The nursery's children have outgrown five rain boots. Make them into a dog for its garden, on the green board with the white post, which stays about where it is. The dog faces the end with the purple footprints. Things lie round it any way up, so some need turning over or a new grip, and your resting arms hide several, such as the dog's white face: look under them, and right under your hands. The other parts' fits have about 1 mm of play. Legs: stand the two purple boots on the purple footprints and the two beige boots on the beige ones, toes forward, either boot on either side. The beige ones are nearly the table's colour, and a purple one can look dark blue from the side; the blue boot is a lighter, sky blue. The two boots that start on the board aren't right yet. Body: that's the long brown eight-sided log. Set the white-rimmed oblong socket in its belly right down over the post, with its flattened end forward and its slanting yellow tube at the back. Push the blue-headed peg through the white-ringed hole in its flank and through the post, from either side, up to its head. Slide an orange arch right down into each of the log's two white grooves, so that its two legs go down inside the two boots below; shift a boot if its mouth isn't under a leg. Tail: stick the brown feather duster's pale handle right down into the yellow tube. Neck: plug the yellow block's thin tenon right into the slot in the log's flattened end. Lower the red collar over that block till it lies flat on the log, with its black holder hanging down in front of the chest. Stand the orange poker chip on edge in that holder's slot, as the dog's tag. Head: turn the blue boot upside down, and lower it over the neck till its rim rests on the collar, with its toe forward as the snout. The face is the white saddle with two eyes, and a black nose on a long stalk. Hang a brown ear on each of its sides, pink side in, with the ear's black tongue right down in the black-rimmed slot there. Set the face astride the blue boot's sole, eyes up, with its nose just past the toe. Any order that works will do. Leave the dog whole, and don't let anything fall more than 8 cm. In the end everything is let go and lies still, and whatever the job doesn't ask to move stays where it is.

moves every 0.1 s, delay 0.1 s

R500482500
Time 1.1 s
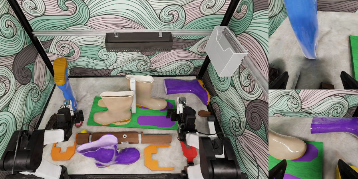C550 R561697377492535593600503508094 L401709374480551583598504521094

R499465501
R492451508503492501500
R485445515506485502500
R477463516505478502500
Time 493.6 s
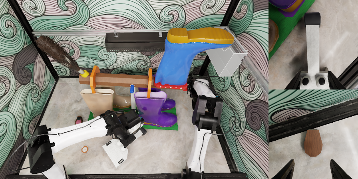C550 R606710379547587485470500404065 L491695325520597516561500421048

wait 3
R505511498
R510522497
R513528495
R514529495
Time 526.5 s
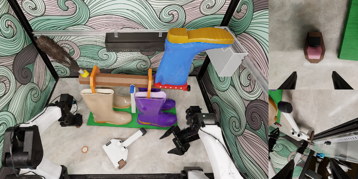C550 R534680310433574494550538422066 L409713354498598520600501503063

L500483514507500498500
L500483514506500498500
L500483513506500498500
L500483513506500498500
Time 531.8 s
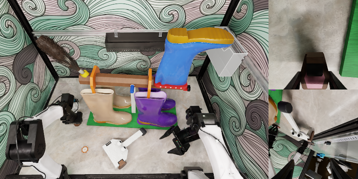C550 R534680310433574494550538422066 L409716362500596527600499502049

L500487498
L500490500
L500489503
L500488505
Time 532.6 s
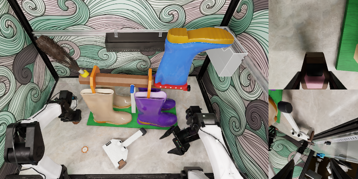C550 R534680310433574494550538422066 L409711362500596527600499503049

hold
hold
L505493488504501501500
L509487475507502502500
L509489474506502502500
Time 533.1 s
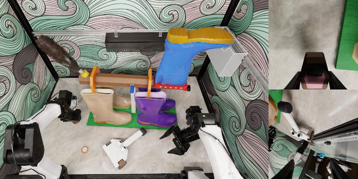C550 R534680310433574494550538422066 L409709361500596529600499502049

L511493471507502503500
L512499468507501504500
L512501462507500504500
L517496467511501505500
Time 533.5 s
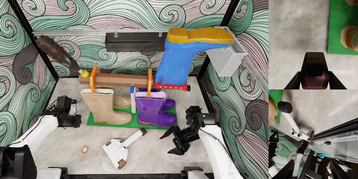C550 R534680310433574494550538422066 L414704351500592538600501497049

L520495471513501505500
L519499475511501505500
L522498484511502504500
L526496491512502504500
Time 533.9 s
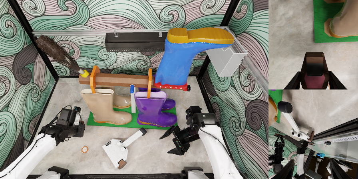C550 R534680310433574494550538422066 L423699341501586551599505490049

L524498494511502504500
L526496497512502504500
L527493500514501504500
L529492502514501504500
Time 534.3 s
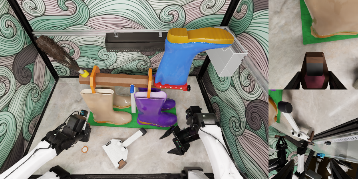C550 R534680310433574494550538422066 L434696337504580560598510481049

L531491502515500503500
L531490502516499503500
L533488502516500503500
R495496502500496500500 L535485501517500502500
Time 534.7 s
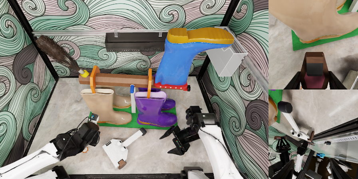C550 R534680310433574494550538422066 L446694335507573568595516473049

R490492505501491500500 L536481502519499501500
R487488508502488500500 L537479501519499500500
R482484510503486500489 L537479498519499500500
R479483510504484500489 L537480497519499500500
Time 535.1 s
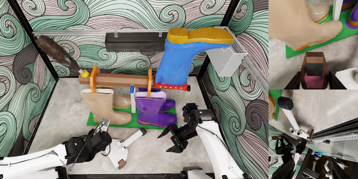C550 R531679312434574488556538426063 L459691332510563577591524468049

R477483510504483500494 L537481495519500500500
R475484510504483499493 L536482493519500500500
R474484508505483499493 L536482491519500499500
R474485507505482499500 L536483489519500499500
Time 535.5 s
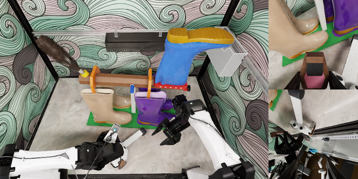C550 R523674315437575480567540438051 L472687328514552584588532465049

R474486507505483499493 L536485487519500499500
R475488506504483499493 L533486487518499499500
R477490504504485499500 L529488488516499499500
R481492502504487499500 L523489491514498498500
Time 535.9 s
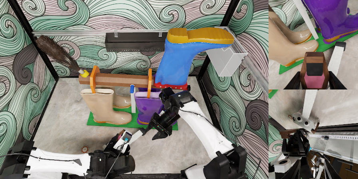C550 R514669318441576472577543452043 L485684322519540590585539465049

R485494501503489499494 L518491492512498498500
R487496501503490499494 L514493493511498498500
R488497501502491499500 L512495493510498499500
R490498500502492499500 L510496495509498499500
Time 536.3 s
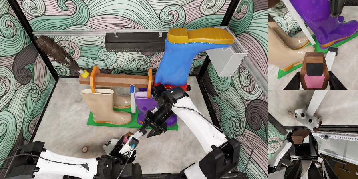C550 R509667318444577469581543460038 L491682319521533592585541467049

R491498500502492499500 L509497495508498500500
R492498500503493499500 L508498496507498500500
R492498500503493500500 L508498495507499500500
R492498500502493500500 L507499495507499500500
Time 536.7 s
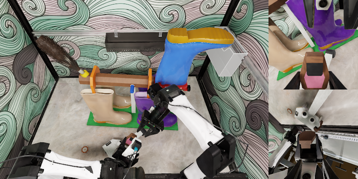C550 R507667318446577467583543465038 L494681317521529593585542468049

R493499500502494500500 L505499496507499500500
R495499500502495499500 L504500498506498501500
R497500500502496499500 L502500499505498501500
R497499500502497500500 L501501499504498501500
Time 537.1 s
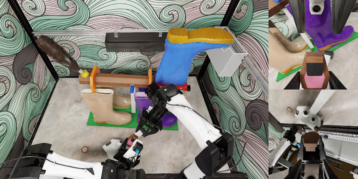C550 R506666318447578466584543468038 L496680316522527594585542468049

R497500500501497500500 L500502499504498501500
R497500500501497500500 L500502499504498501500
R498500501501497500500 L500502500503498501500
hold
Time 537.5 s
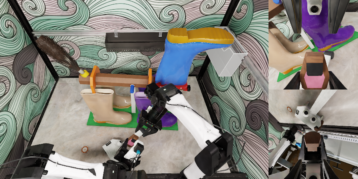C550 R505666318448578466585543469038 L496681316521525595584544470049

hold
hold
hold
hold
